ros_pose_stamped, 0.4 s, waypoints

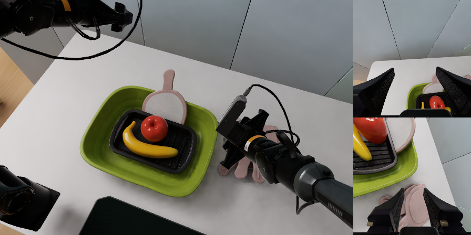R 332 -104 108, 50 35 -79, 86 -31 40, 46. L 416 253 326, 77 -10 -63, -7 -99 7, 94. Camera 24 -58 700, 44 17 -88, 35 -94 0
right_pose: {position: {x: 0.3322, y: -0.1037, z: 0.1080}, orientation: {x: 0.742, y: 0.589, z: 0.320, w: 0.018}}
right_gripper: {position: 0.0462}
left_pose: {position: {x: 0.4157, y: 0.2531, z: 0.3256}, orientation: {x: 0.903, y: -0.017, z: 0.427, w: 0.048}}
left_gripper: {position: 0.0938}

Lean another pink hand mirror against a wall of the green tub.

right_pose: {position: {x: 0.3063, y: -0.1530, z: 0.0884}, orientation: {x: 0.861, y: 0.359, z: 0.360, w: -0.036}}
right_gripper: {position: 0.0463}
left_gripper: {position: 0.0937}
